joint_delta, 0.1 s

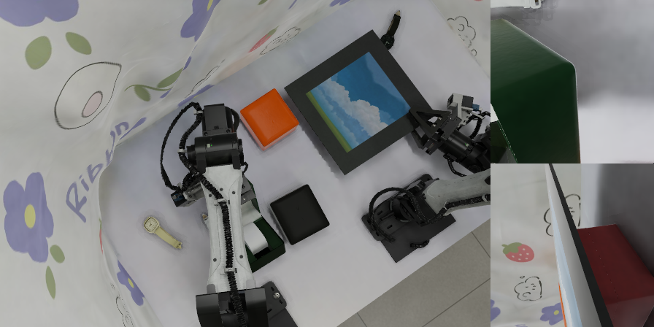R joints -85 101 32 -64 -74 -40, 172 -349 80, 94 26 -20, -21 1 -98, 45. L joints -27 106 89 -81 1 -111, 277 87 116, -12 5 -99, 99 -10 -13, 84. Camera 210 83 977, 9 -6 -99, -56 -83 0

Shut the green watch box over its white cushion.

R500500500500500500499 L521574517449545479499
